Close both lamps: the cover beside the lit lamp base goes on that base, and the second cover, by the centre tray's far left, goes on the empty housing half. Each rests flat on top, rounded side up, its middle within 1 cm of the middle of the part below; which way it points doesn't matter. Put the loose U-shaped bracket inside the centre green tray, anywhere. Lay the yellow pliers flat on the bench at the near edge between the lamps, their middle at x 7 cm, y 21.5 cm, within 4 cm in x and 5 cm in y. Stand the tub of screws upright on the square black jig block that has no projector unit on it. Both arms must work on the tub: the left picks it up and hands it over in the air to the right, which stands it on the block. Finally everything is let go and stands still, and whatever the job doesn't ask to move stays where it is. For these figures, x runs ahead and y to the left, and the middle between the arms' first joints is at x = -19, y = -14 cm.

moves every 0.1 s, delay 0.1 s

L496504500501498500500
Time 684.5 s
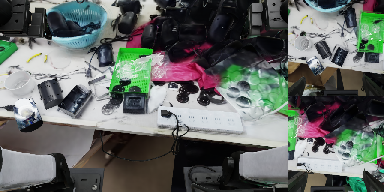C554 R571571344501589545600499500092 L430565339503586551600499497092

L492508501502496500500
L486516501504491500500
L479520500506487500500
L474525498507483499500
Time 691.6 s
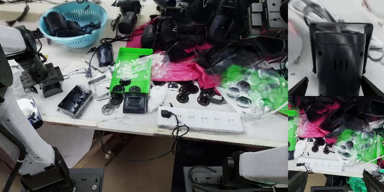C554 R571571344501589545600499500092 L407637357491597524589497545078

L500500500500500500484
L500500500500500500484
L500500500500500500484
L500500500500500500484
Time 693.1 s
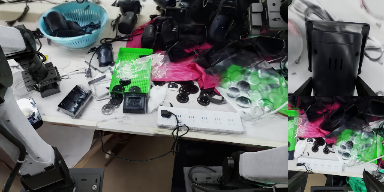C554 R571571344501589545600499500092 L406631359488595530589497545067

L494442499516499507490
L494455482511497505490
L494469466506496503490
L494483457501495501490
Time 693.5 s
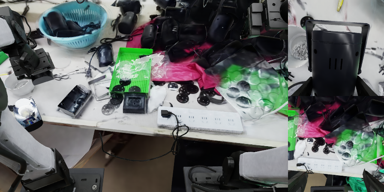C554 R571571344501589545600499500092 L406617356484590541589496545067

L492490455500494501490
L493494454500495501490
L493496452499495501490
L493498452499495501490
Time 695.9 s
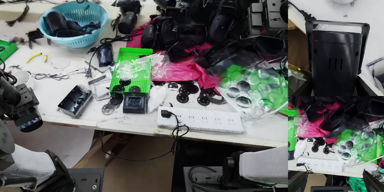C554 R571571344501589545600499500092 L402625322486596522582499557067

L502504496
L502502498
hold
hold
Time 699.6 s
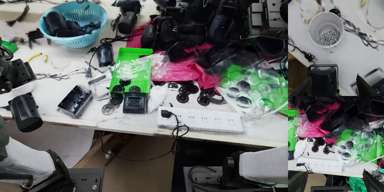C554 R571571344501589545600499500092 L396614347479587545586495550067

L496493540506503499500
L496492540506503499488
L495491544507503499492
L493492552507504499495
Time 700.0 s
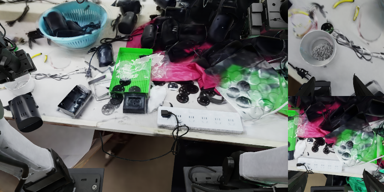C554 R571571344501589545600499500092 L394614357480586548588493548057

L497494540505504499500
L497495540506504499492
L496494544506504499492
L494494551507505499493
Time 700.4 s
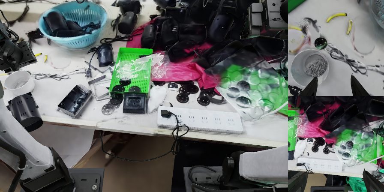C554 R571571344501589545600499500092 L392615369482584551589491545049

L497496541506504498500
L497496540506504498489
L497496545506504498490
L496497550506505499495
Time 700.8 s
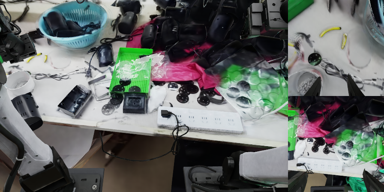C554 R571571344501589545600499500092 L389616383485582555591489541037

L499498540505504499500
L500498534504504498493
L500496531505504499493
L500497530505504499500
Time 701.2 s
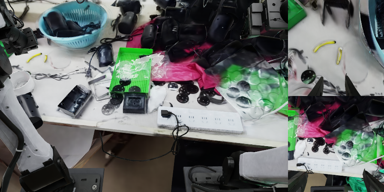C554 R571571344501589545600499500092 L387617391487581558591487539030

L502499526504503499500
L502498524503503499500
L502496521503503499500
L502496518503503499500
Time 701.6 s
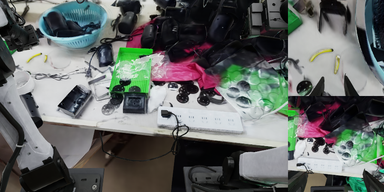C554 R571571344501589545600499500092 L386618397488580559592486537030

L503498516503503499500
L503499516502503499500
L503499517502503499500
L503498517502503499500
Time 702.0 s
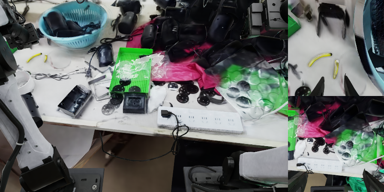C554 R571571344501589545600499500092 L385619399489579560592485536030

L504498513502503499500
L504498510502502499500
L505497509
L505497509
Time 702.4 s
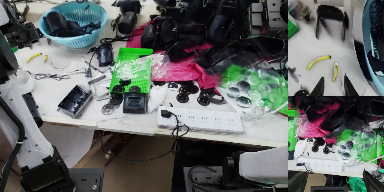C554 R571571344501589545600499500092 L385619401489579560592485536030

L505497509
L504497509
L504498507
L502500503
hold
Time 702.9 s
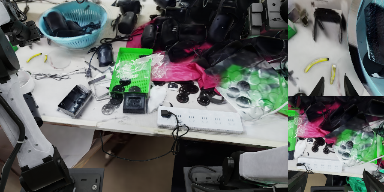C554 R571571344501589545600499500092 L386618403491578562593484534030

hold
hold
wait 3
L501505500
L502511499499500499500
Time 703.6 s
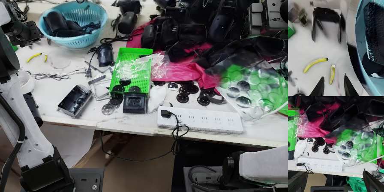C554 R571571344501589545600499500092 L386618403491578562593484534030

L504523496497499498500
L506536493495499496500
L508542491493499495500
L508542490492499495500
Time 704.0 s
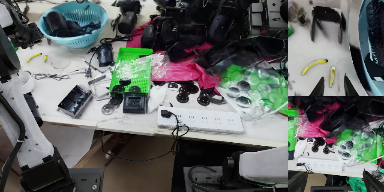C554 R571571344501589545600499500092 L387624403492579561592483535030

L506533491494499496500
L505526492495500497500
L505522493496500498500
L504522493496500498500
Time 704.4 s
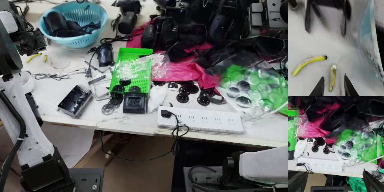C554 R571571344501589545600499500092 L388631402493582558592482536030

L504522492495500498500
L505521492495500498500
L504519492496500498500
L504518493496500498500
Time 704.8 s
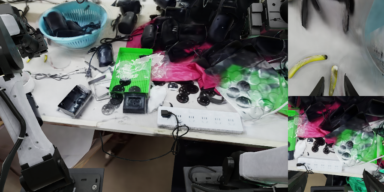C554 R571571344501589545600499500092 L388634402494583556591482536030

L504517492496500498500
L504516493496500498500
L504512493497500498500
L504510494
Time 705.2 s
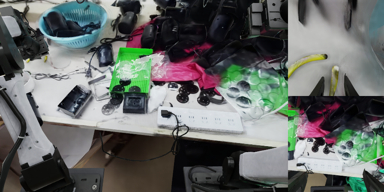C554 R571571344501589545600499500092 L388637401495584555591482537030

L504508494
L504508494
L503508494
L503508494
L502506495
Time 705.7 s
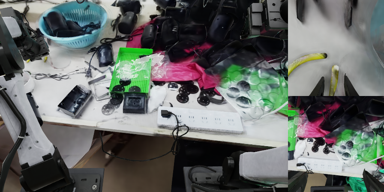C554 R571571344501589545600499500092 L388638401496584554591481537030

L501504497
L501502498
L501502498
L501502498
L501502498
L501502498
L501502498
L501502498
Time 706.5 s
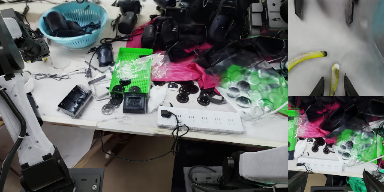C554 R571571344501589545600499500092 L389638400496584554591481537030

L501502498
L501502499
L501502499
L501502499499500500492
L501502499499500500492
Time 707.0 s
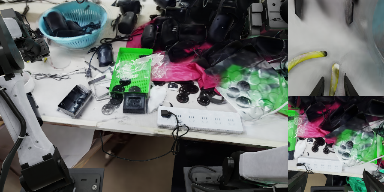C554 R571571344501589545600499500092 L388638400495584553591481537026

L501501499499500500484
L502501500499500500485
L501500501500500500489
L500500501500500500491
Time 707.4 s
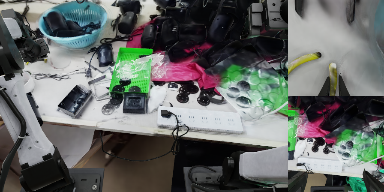C554 R571571344501589545600499500092 L389639400495585553591482537012

L501500501500500500495
L501500501500500500495
L500500501500500500495
hold
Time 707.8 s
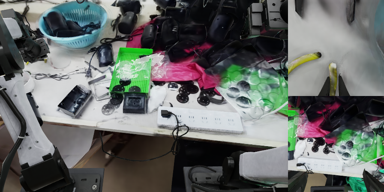C554 R571571344501589545600499500092 L389639400495585553591482538012

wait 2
L498493500502500501490
L496486499503500501490
L495472498505500503490
L494457498508500504490
L498444493510495505490
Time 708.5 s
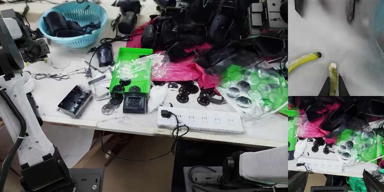C554 R571571344501589545600499500092 L390638397496586552591481538012

L500430491513489506490
L501429489513482507490
L500436488512477507490
L499451482509473505490
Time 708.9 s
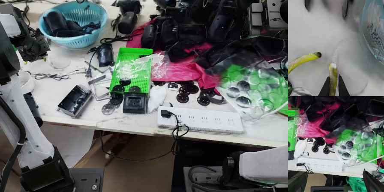C554 R571571344501589545600499500092 L395628393490583555587480546012

L497463478506471504490
L496466477506470504490
L496464478507469505490
L496463477507469505490
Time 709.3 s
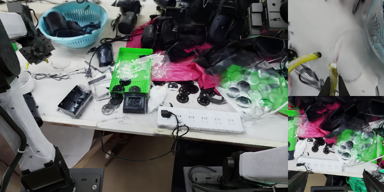C554 R571571344501589545600499500092 L400626383477585548572482567012

L496464477507469505490
L496466477507468505490
L496467477508468505490
L496468477508468505490
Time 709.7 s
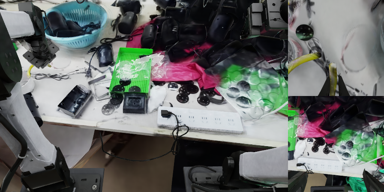C554 R571571344501589545600499500092 L406625373465587535549486586012

L496468477509468506490
L497469478509468506490
L498470477509469506490
L498472478509469506490
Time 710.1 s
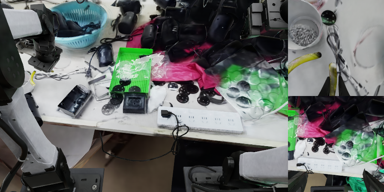C554 R571571344501589545600499500092 L411623365457587523528489595012

L498472479510469506490
L499474479510469506490
L499475481511469506490
L500479482512469506490
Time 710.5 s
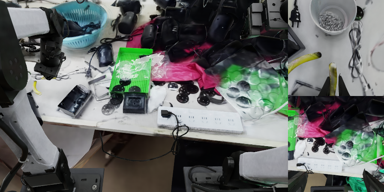C554 R571571344501589545600499500092 L416623355452587507501493600012

L500483483512470506490
L497496489512476506490
L494507493510482506490
L492503498509489506490
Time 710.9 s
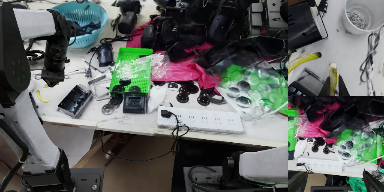C554 R571571344501589545600499500092 L419626348450587497477490597012

L489505502507493506490
L487507503506496506490
L486508502504497505490
L486507500503498505490
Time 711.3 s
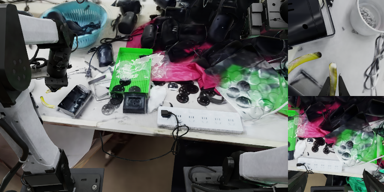C554 R571571344501589545600499500092 L419632348450586498473487595012

L486504502503499505490
L486503502503499505490
L486501503503499505490
L486499503503499505490
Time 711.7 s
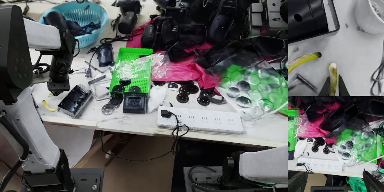C554 R571571344501589545600499500092 L419636348450586498473486595012

L485498503502499505490
L485499503502499505490
L485500503503499505490
L485497502503499505490
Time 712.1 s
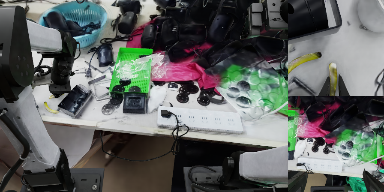C554 R571571344501589545600499500092 L419638348449586499473485595012

L485495502502499504490
L487495501502499504490
L487495501502499503490
L487495501502499503490
L487495501502499503490
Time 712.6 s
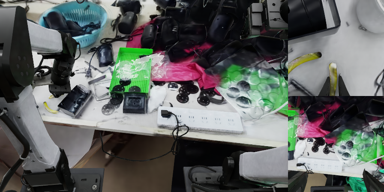C554 R571571344501589545600499500092 L418638348448585499473485595012

L489495500501499503490
L492495500
L496495501
L498495502
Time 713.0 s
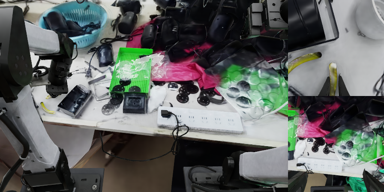C554 R571571344501589545600499500092 L416638348447585499473484595012

L499495503
L499496503
L500496503
L500496503
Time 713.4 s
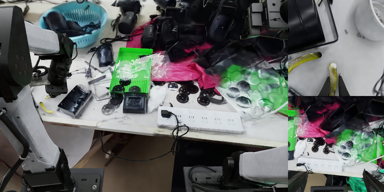C554 R571571344501589545600499500092 L416638348446584499473484595012

L500496503
L501497503
L501497503
L500497503
L500497503
L500497503
L501497502
L501498502
L501499502
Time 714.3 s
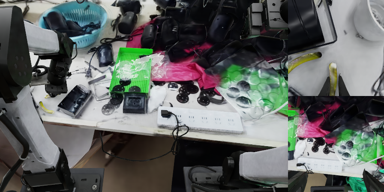C554 R571571344501589545600499500092 L415638348446584499473483595012

hold
hold
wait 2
L500500500500499500514
L500500500500499500510
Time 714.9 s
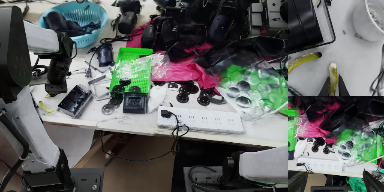C554 R571571344501589545600499500092 L415637348446584500473483595014

L500501500501500500508
L500502499
L500502497
L501502497
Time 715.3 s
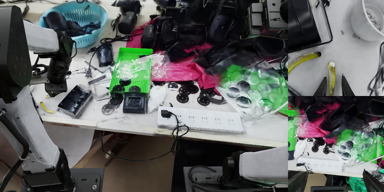C554 R571571344501589545600499500092 L415637349446584500473482594022

L501502497
L501502497
L501503497
L500502497
L500502498
hold
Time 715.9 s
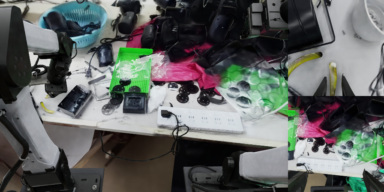C554 R571571344501589545600499500092 L415637348446584500473482595022

hold
hold
L500493502502500500500
L500486503504500500500
L501472507509501501500
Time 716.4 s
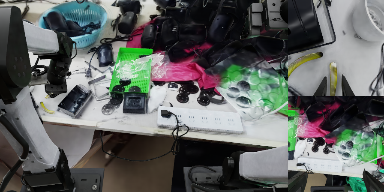C554 R571571344501589545600499500092 L415636349446584502473480594022

L503462510513501501500
L505462509512508503500
L508468508508515504500
L511482505502522506500
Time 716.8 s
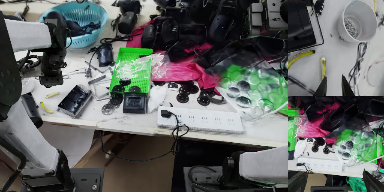C554 R571571344501589545600499500092 L416623352444580521480463591022

L512490504497525508500
L512496501494526509500
L511497502493527509500
L511497501493527509500
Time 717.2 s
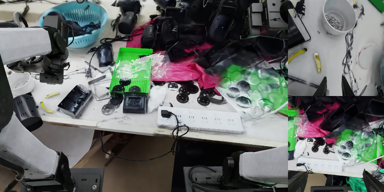C554 R571571344501589545600499500092 L419620353445577533503462592022

L512497502494528510500
L514498503494528509500
L515499503493528509500
L515500503493529509500
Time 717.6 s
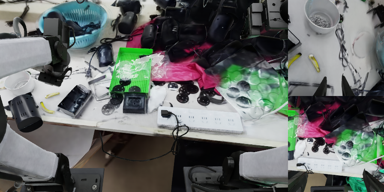C554 R571571344501589545600499500092 L421618354448572546529465589022

L516501503493529508500
L517501503493529508500
L518501504493529508500
L517501504494529508500
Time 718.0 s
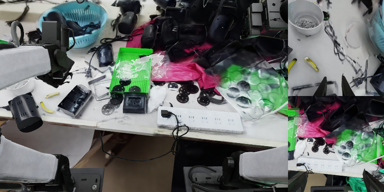C554 R571571344501589545600499500092 L424617355456569557557472577022

L515501504494529508500
L516502504494529509500
L516502505495529509500
L516502504495530508500
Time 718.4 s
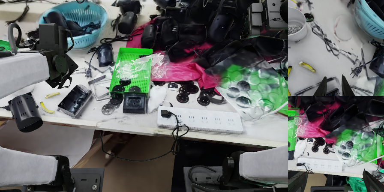C554 R571571344501589545600499500092 L427616357465568565575478563022

L517502504495530508500
L516502504495529508500
L515502504496529508500
L514502504496529508500
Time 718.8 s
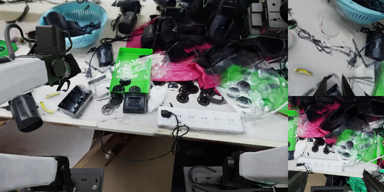C554 R571571344501589545600499500092 L431615359480568571592488537022

L514501504496529508500
L515500505497529508500
L516499505498529507500
L516498505498529507500
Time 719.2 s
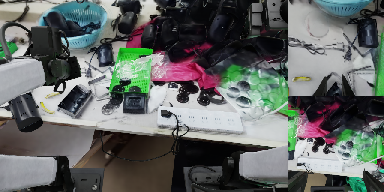C554 R571571344501589545600499500092 L434615360492569572599496516022

L516498505498530507500
L516497506498530507500
L516494509499530507500
L517492511500530507500
